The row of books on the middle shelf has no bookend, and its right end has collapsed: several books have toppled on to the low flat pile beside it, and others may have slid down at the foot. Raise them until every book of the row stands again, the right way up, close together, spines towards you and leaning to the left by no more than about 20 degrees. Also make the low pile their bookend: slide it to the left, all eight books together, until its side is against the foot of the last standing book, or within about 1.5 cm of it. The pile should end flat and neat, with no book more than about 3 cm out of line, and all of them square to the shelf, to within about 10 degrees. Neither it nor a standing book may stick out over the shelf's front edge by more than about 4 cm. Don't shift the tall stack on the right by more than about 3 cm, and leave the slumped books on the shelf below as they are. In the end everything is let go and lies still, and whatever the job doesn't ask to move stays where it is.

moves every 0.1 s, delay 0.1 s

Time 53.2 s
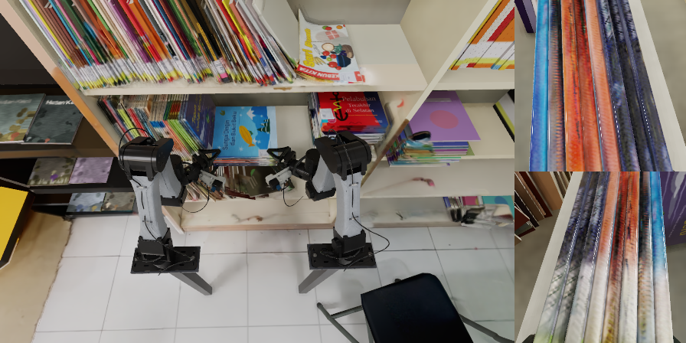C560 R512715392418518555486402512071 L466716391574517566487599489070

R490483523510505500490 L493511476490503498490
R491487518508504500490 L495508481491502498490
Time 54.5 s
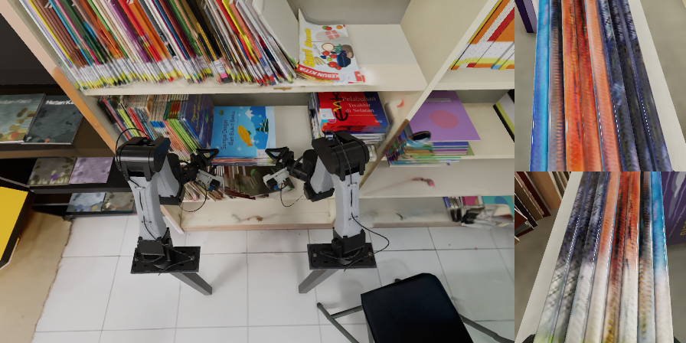C560 R511715392419518556486402512071 L465716392574518564487598488070

R496502501501502498490 L499499493
R496502501 L499499493498503500490
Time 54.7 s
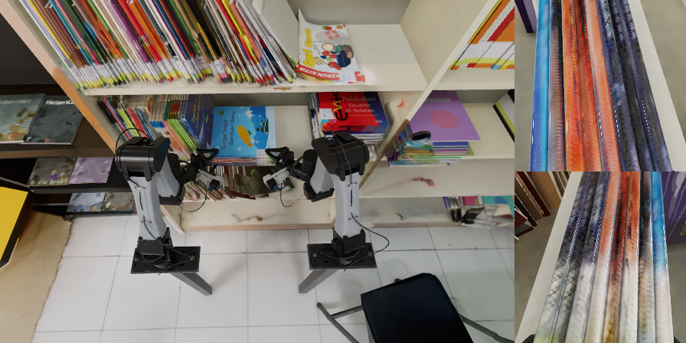C560 R511715392419518556486402512071 L465716392574518564487598488070

R496502501 L499499493498503500490
R496502501 L499499493
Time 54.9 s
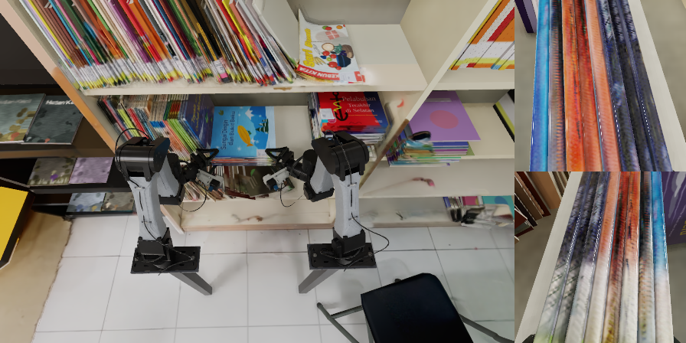C560 R510715392419518556487402512071 L465716392575518564487598488070

R496503501 L499500493
R496503501 L499500493
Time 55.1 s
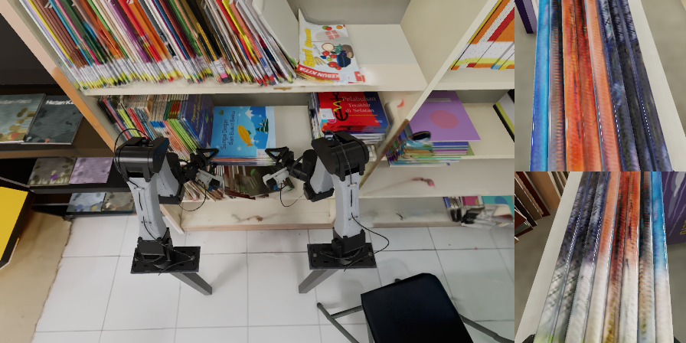C560 R510715392419518556487402512071 L465716392575518564487598488070

R498502500500501499522 L500500496500501500523
R500501500500500500522 L500499500500500500523
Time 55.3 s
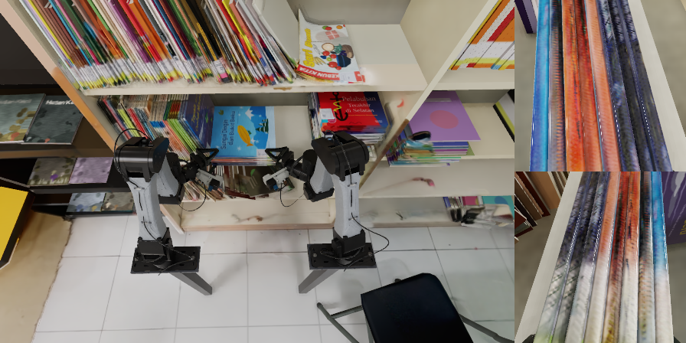C560 R510716392420519557486402513074 L465716392575519564487598487074

R511498492501500501513 L490497493501500500514
R522497485 L480496486
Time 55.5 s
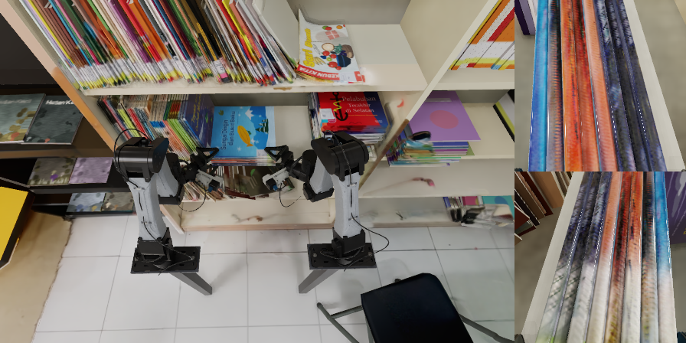C560 R510716391420519557486402513091 L465717391575519563487598486091

R530491478497502499500 L472489479500498501500
R531481477496504498500 L473483476498497502500
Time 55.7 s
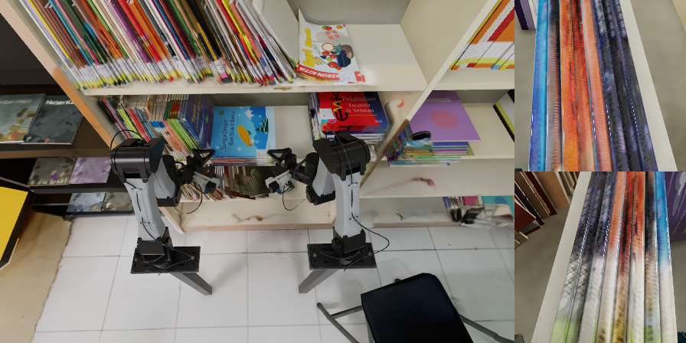C560 R514717388421521557486402516091 L461717388574521564487598483091

R520476485 L483482483
R517469489499505498500 L485475487499497504500
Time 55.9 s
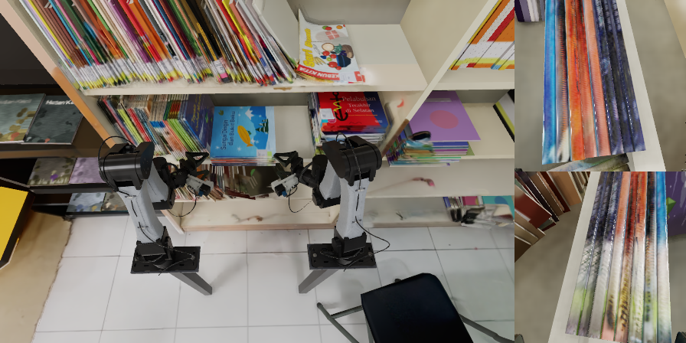C560 R520715384422525558485403521091 L456715384572523565487597479091

R518470488492508495500 L483474485492493505500
R522455488493512494500 L479459486494490507500
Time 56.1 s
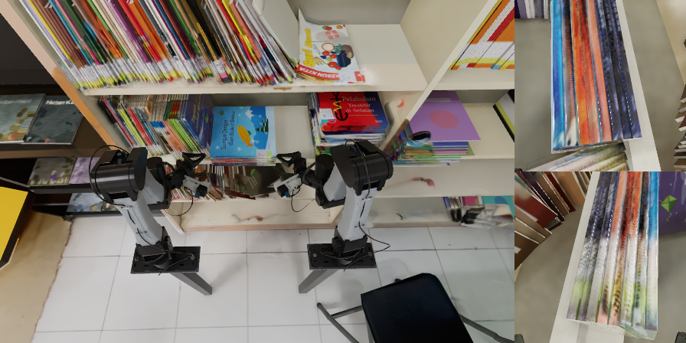C560 R522714380424532557483406530091 L454713380571530564488595470091

R524448494497515494500 L476456491496489509500
R526452495496517493500 L474459494494488510500
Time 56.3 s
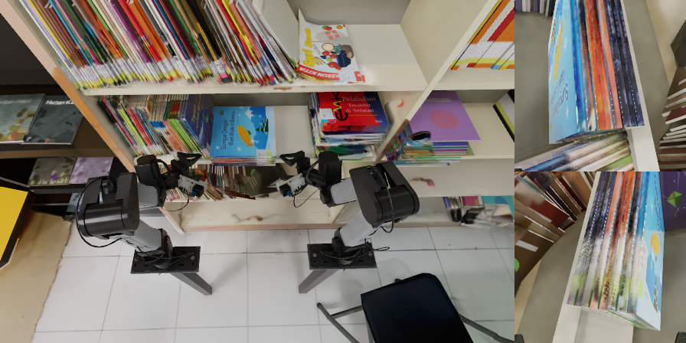C560 R525708376428540556480410539091 L452707375568537563488591460091

R526452499495518493500 L472455500495487511500
R518458509501514496500 L478465507502491510500
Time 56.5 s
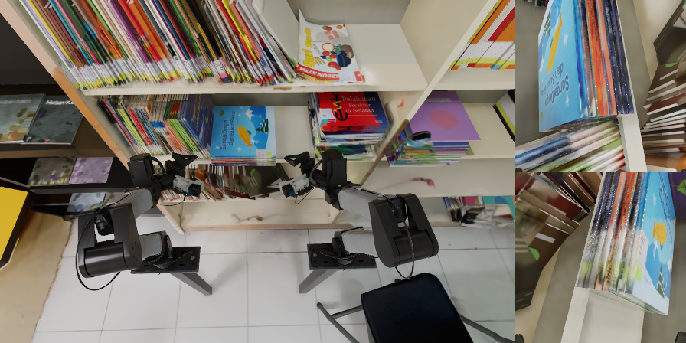C560 R529704372434550557478415548091 L448703371563545563488586450091

R511468515506510499500 L485478512506494508500
R506484512504506500500 L491493511504497505500
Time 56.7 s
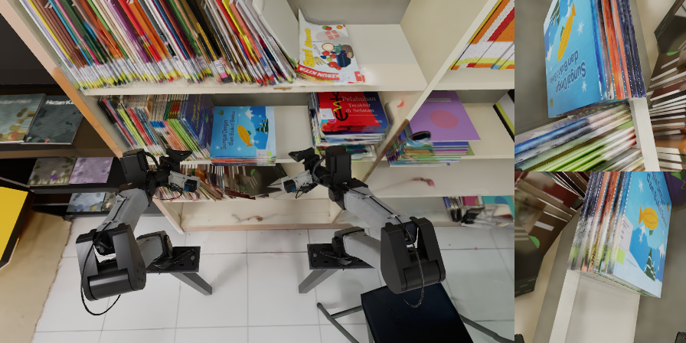C560 R531698372439551561479416549091 L446697371559547566486586450091

R505490509502504500500 L493496508502498503500
R503489508503503500500 L494495508503498503500
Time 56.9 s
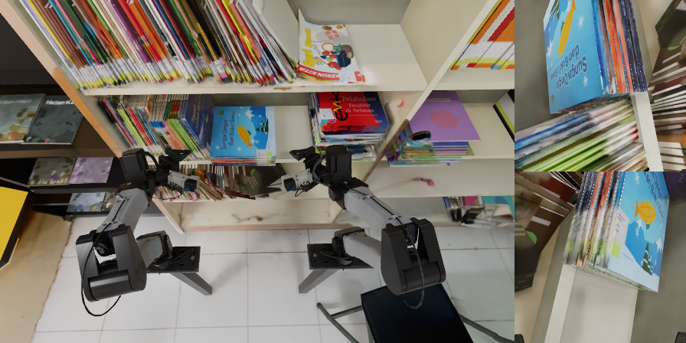C560 R532698373440551562479416550091 L445697372558548566486586450091

R502488508503503501500 L495495508503499503500
R502489507503502501500 L496495507502499502500
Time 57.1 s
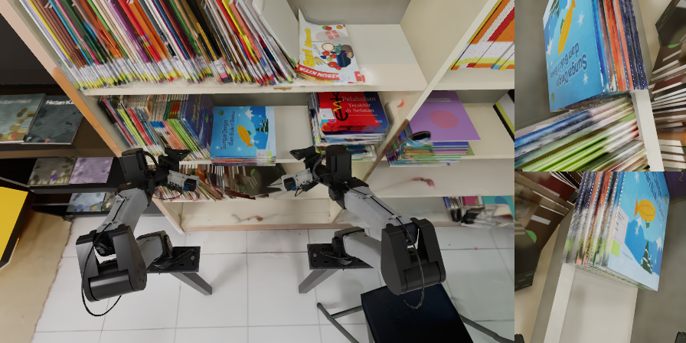C560 R532697373441551563480416549091 L445697372557548567485586451091

R501492505 L497496506
R501494503 L498498503
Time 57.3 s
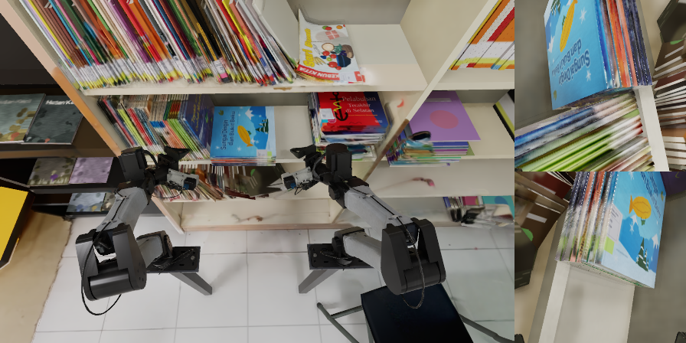C560 R532696374441550564480415549091 L444696373556548567484586451091

R501496502
R501497502
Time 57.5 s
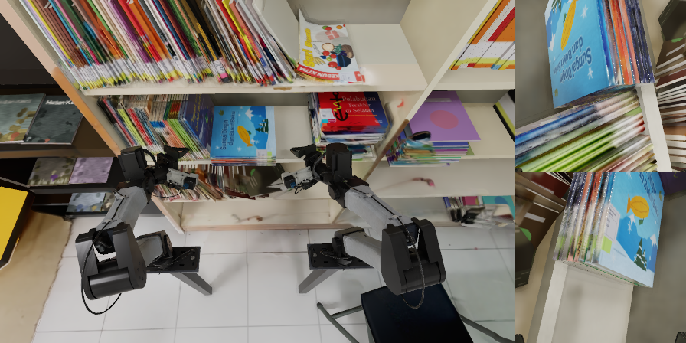C560 R532696374442550564481415549091 L444696374556548568484586452091

R500498501
hold
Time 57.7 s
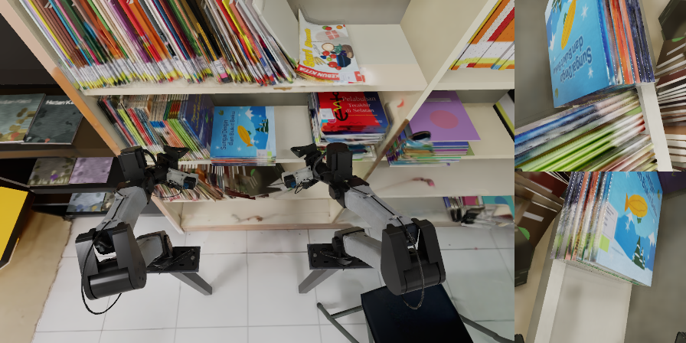C560 R532696375442549564481415548091 L444696374555548568484586452091

hold
hold
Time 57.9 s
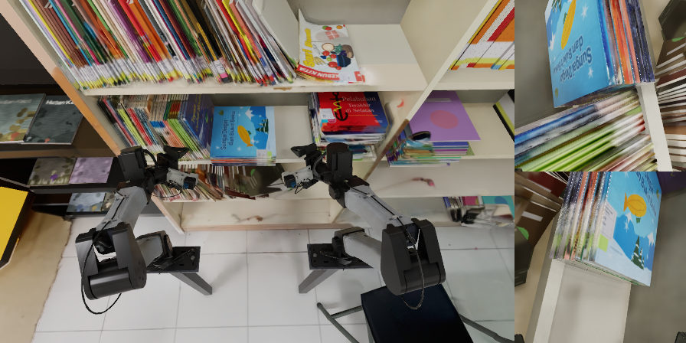C560 R532695375442549565481414548091 L444696374555548568484586452091

hold
hold
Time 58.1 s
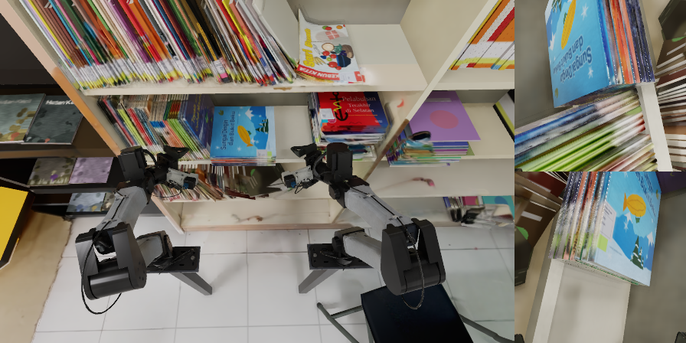C560 R532695375442549565481414548091 L444696374555548568484586452091

hold
hold
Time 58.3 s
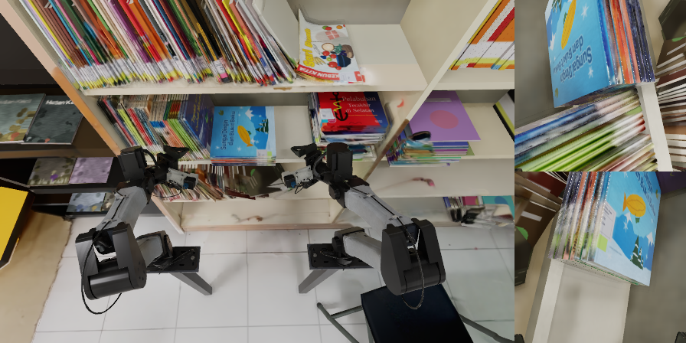C560 R532695375442549565481414548091 L444696374555548568484586452091

hold
hold
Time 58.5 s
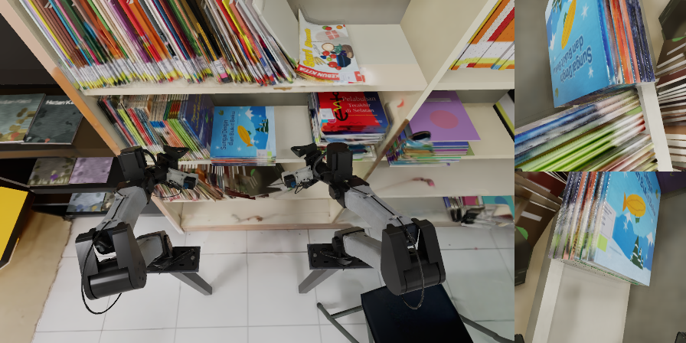C560 R532695375442549565481414548091 L444696374555548568484586452091

hold
hold
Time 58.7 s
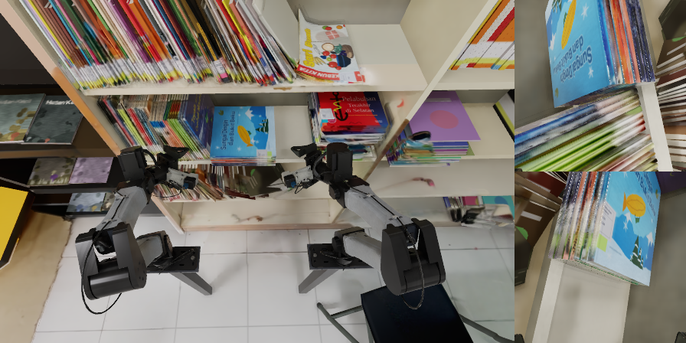C560 R532695375442549565481414548091 L444696374555548568484586452091

hold
hold
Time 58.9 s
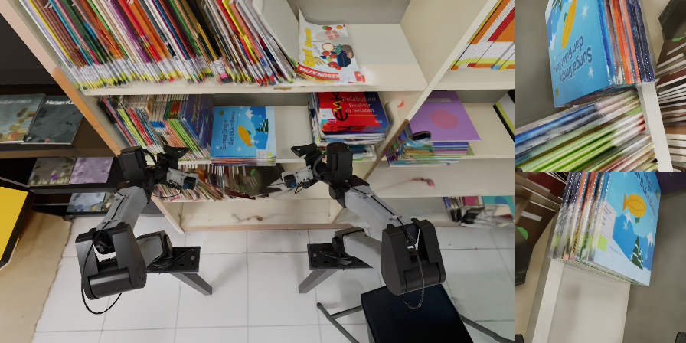C560 R532695375442549565481414548091 L444696374555548568484586452091

done
